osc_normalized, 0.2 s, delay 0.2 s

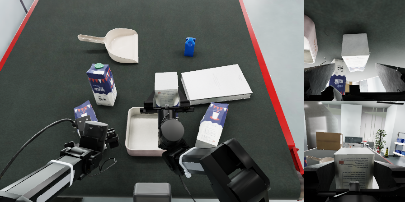R 511 -23 237, 99 0 17, -1 -100 6, 67. L 386 228 106, 62 25 -74, -36 93 1, 85. Camera -2 -1 853, 60 3 -80, 2 -100 -3

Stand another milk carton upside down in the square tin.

[-0.008, 0.029, 0.001, 0.017, 0.003, 0.000, -0.41, -0.019, -0.009, -0.035, -0.007, 0.032, 0.017, -1.00]
